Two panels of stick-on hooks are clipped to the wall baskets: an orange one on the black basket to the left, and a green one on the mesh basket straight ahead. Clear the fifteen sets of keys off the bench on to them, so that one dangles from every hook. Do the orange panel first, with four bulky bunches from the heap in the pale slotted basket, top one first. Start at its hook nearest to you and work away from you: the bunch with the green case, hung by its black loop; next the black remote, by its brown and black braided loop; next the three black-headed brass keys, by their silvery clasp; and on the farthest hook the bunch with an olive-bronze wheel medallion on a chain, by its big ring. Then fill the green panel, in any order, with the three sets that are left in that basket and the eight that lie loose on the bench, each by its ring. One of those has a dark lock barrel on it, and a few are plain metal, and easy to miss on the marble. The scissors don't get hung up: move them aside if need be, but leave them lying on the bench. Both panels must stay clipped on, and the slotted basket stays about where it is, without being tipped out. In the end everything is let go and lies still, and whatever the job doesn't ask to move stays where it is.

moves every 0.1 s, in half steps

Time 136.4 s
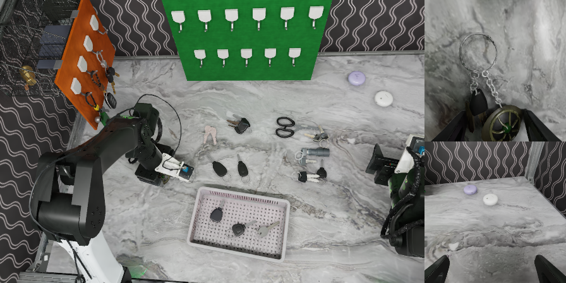C562 R590698338522533592597505475091 L441719333513599493465499406061

L500472508510500499494
L503440518522500499494
L503418524528500496495
L504402528534500496495
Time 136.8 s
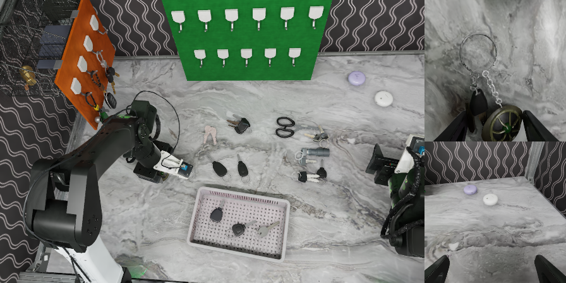C562 R590698338522533592597505475091 L442714335515599500464506407058

L503426520526500496507
L501456512516500499500
L500478508508500500500
L500482506506500500500
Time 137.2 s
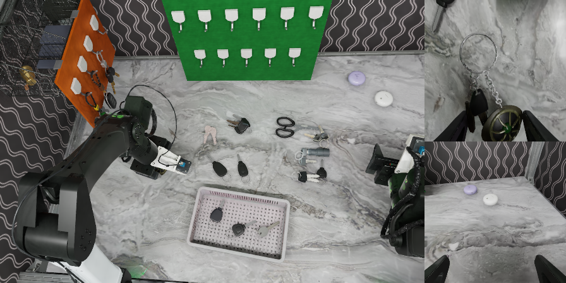C562 R590698338522533592597505475091 L442708336515599506464512407058

L500482506506500500500
L500482508506500500500
L500482508508500500500
L501482510508500500500
L501482510508500500500
L501482510508500500500
L501482510508500500500
L501482510508500500500
L501482510508500500500
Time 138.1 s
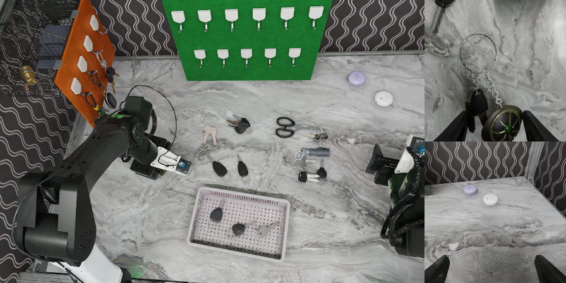C562 R590698338522533592597505475091 L442708336515599506464511407058

L500484508508500500500
L500488508506500500500
L500494506
hold
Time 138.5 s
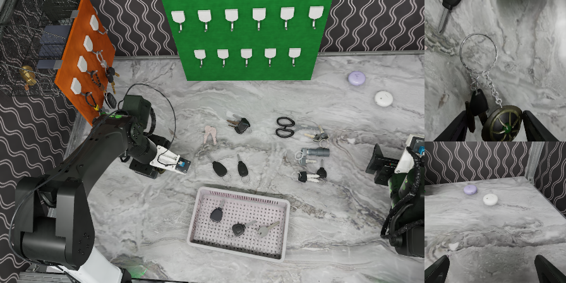C562 R590698338522533592597505475091 L442707337516598508464513408058

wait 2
L498480524510478507500
L495460546521454513500
L492442567531436516500
L493428581539426516500
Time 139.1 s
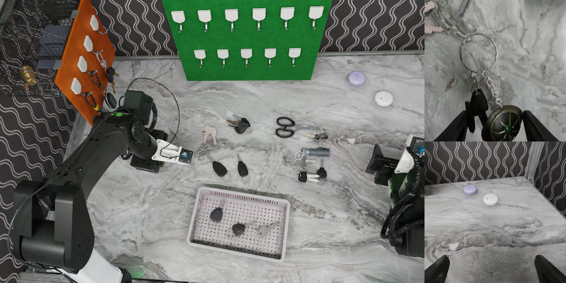C562 R590698338522533592597505475091 L441702342508598518481519404058

L491430583543420513500
L487434581545416509500
L485436581548416505500
L485432583552416501500
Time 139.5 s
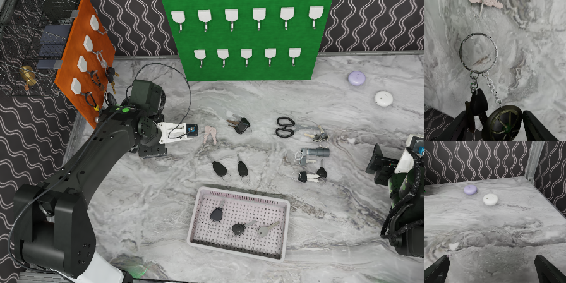C562 R590698338522533592597505475091 L440694352494594535513535407058

L485430585558416496500
L487430587560418494500
L487432587564420490500
L487434587565422486500
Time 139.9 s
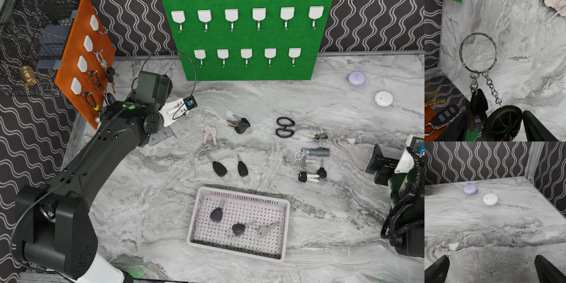C562 R590698338522533592597505475091 L439685361480583552544555429058

L487442587567424484500
L489446587567424480500
L491446587571426478500
L491440587573428475500
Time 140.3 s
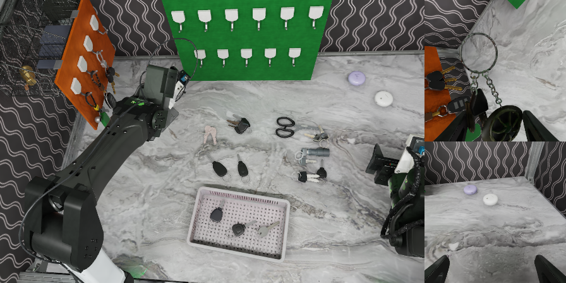C562 R590698338522533592597505475091 L438680371468571563567564462058

L491438583576430473500
L491438581578432471500
L491440579580436467500
L491440577582438467500
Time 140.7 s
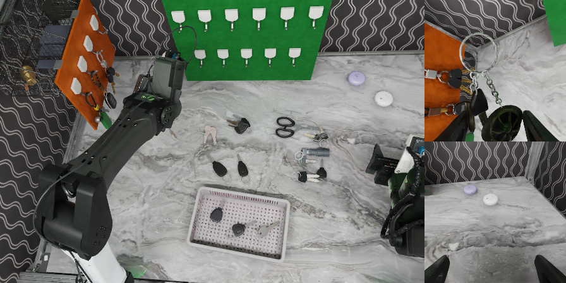C562 R590698338522533592597505475091 L436674381457556571580560502058

L491438573582440465500
L492438571584440463500
L494438566586444461500
L494442563586446461500
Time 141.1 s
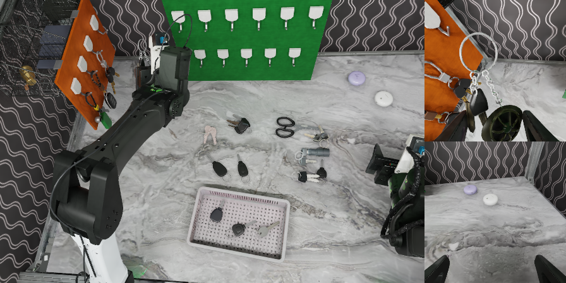C562 R590698338522533592597505475091 L435669391447540574584539539058

L494446559584448461500
L494448559584450461500
L486460559574456465500
L476472560562462472500
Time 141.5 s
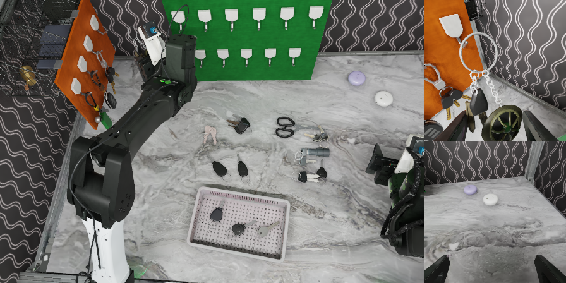C562 R590698338522533592597505475091 L435664400438526574578508562057

L462490564545472481500
L450504567531480488500
L441518554520484495507
L448526541512488497500
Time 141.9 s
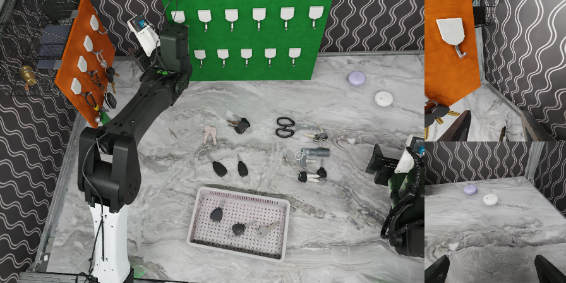C562 R590698338522533592597505475091 L427664409433521571572496569054

L500500500500500500500
L500500500500500500507
L502496498
L500492498
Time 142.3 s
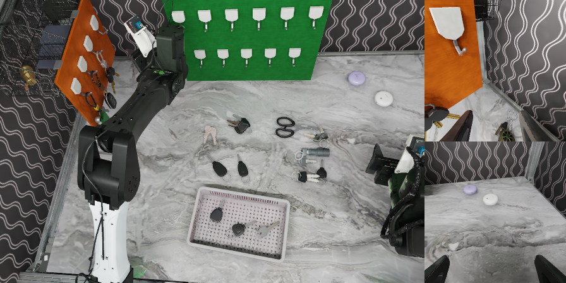C562 R590698338522533592597505475091 L425666410433522571572497569050

L504490498504498500507
L504490498
L504488498
L504486498506498500507
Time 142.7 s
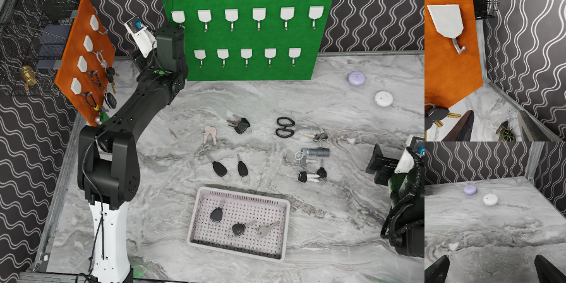C562 R590698338522533592597505475091 L425667409433523571572498569047

L504486498508498500500
L504486498508498500500
L504486498508498500507
L504486498508498500500
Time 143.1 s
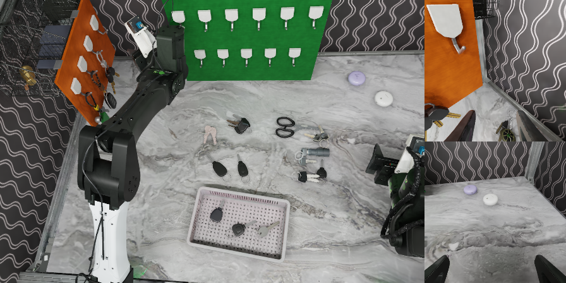C562 R590698338522533592597505475091 L426667409433523571572498569044

L504486498508498500500
L502486498506498500507
L500488498506496500500
L498488496
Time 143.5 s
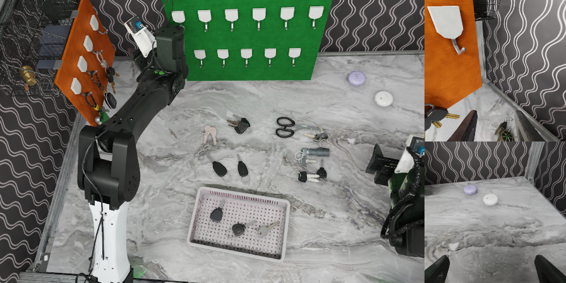C562 R590698338522533592597505475091 L426666410433522571572497569041

L498488496504496500507
L498490496
L498490496
L496490496504496502507
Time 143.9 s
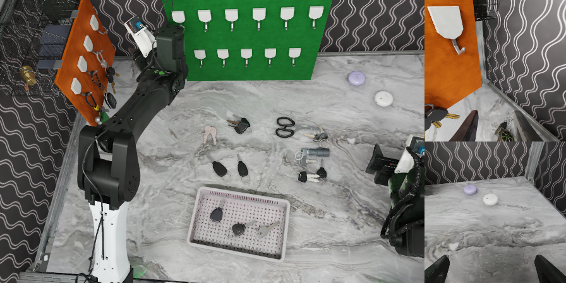C562 R590698338522533592597505475091 L426666410433522571572497569038

L496490496
L496490496
L498492496502496502507
L498492496
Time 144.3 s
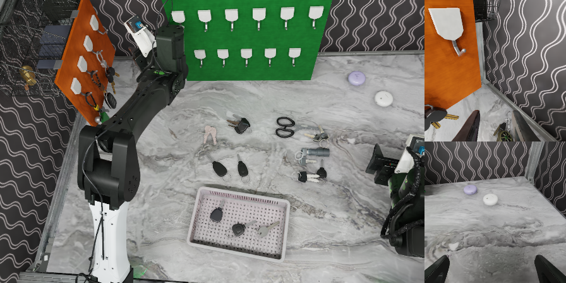C562 R590698338522533592597505475091 L426666410433522571572496569035

L496492494
L496492494502496502507
L496492496
L496492494
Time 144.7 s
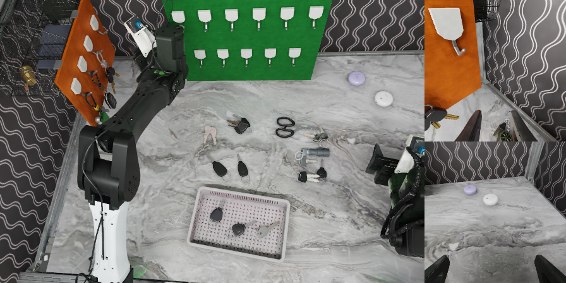C562 R590698338522533592597505475091 L426666410433522571572496569031

L498492494502496502507
L498492494
L496492494
L496492494500496502507
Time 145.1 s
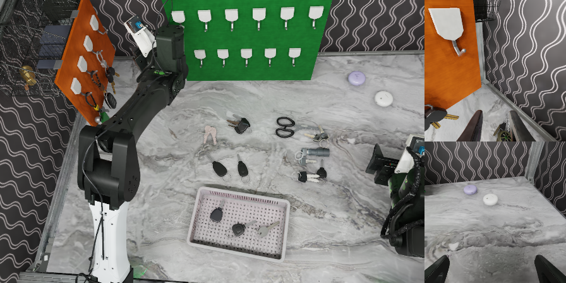C562 R590698338522533592597505475091 L426666410433522571572496569029

L496492494
L496492494
L498492494500496502507
L498492494
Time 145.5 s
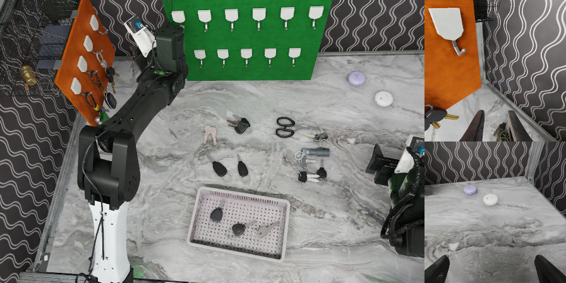C562 R590698338522533592597505475091 L426666410433522571572496569025

L496492494
L496492494500496502507
L496492494
L496492494
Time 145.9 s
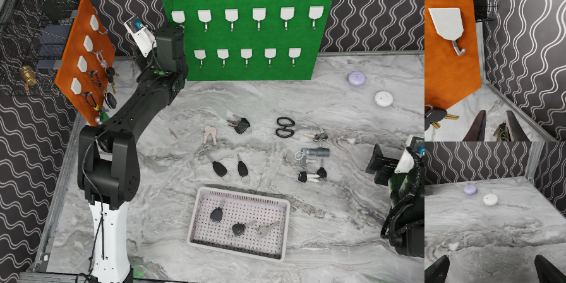C562 R590698338522533592597505475091 L426666410433522571572496569022

L496492494500496502507
L498492496
L498494496
L500494498500498500507
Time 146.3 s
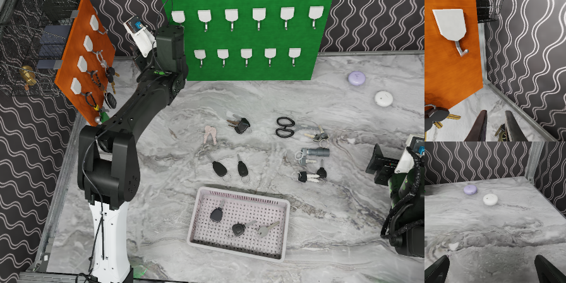C562 R590698338522533592597505475091 L425666409432521570571496570018

L500494498
L500494500
L500492500502500500507
L502492500
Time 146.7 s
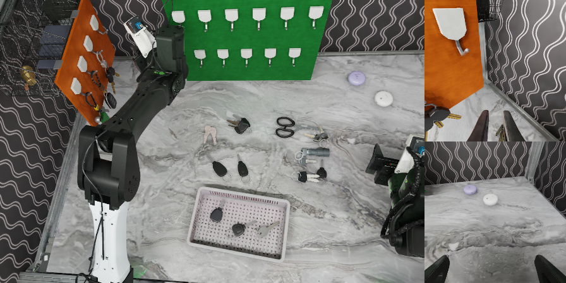C562 R590698338522533592597505475091 L425666409432521570571497570015

L500492500
L500492500502500500507
L502492500
L502492500
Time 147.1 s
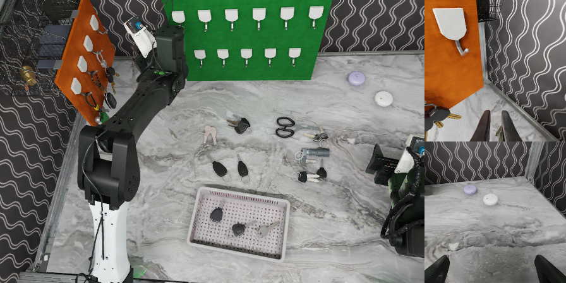C562 R590698338522533592597505475091 L425666409432521570571497570012

L500492500502500500507
L500492500
L502492500
L502492500502500500507
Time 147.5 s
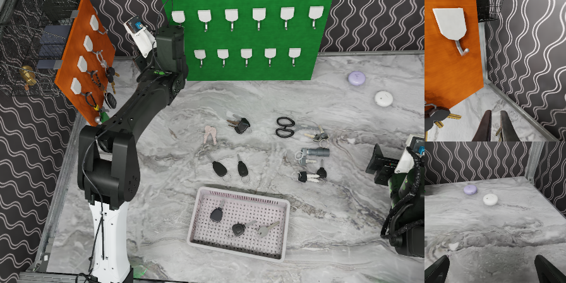C562 R590698338522533592597505475091 L425666409432521570571497570009

L502492500
L500492500
L500492500502500500507
L502492500
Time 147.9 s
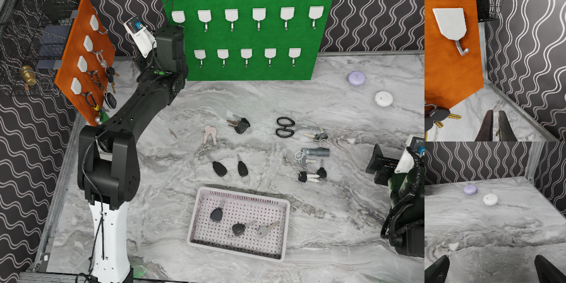C562 R590698338522533592597505475091 L425666409432521570571497570005

L500492500
L500492500502500500507
L500492500
L500492500
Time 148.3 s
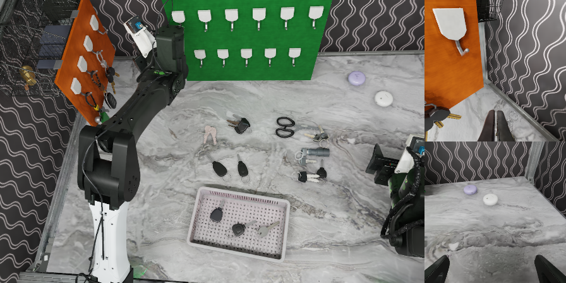C562 R590698338522533592597505475091 L425666409432521570571497570002

L500492500502500500507
L500492500
L502492500
L500492500
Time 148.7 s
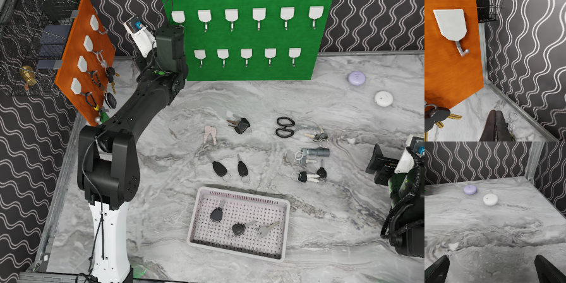C562 R590698338522533592597505475091 L425666409432521570571497570000

L500494500
L502496500
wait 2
L499508456484518497500
L498518410468536494500
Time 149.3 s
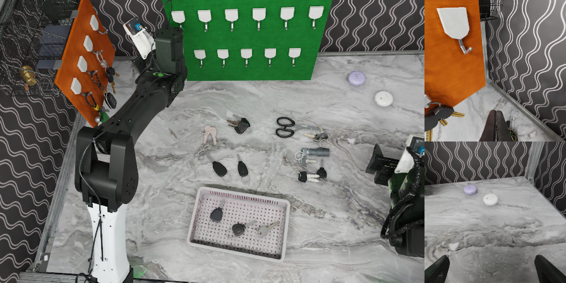C562 R590698338522533592597505475091 L425667405434525571573500568000

L503536412455552489500
L511542445453562483500
L513586517449566479540
L514644557437568480540
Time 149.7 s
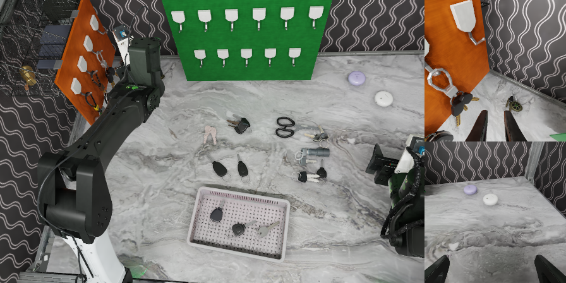C562 R590698338522533592597505475091 L424666397456541580588504547029

L524670599439566480540
L534676624444562477529
L538668622450554477520
L533658610454548477506
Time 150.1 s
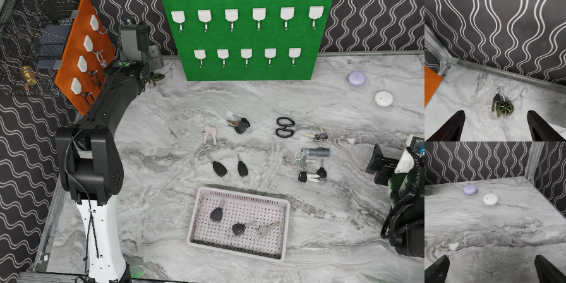C562 R590698338522533592597505475091 L425684418480560577597503523068

L526634563463534482500
L517620519467522488500
L513616483467514492500
L509602487476510494500
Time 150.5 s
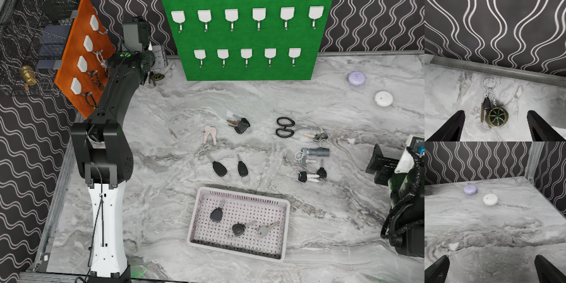C562 R590698338522533592597505475091 L427695424490569571599501513068

L505598492480506493500
L502602494480504495500
L500590496484504495500
L500576496486502495500
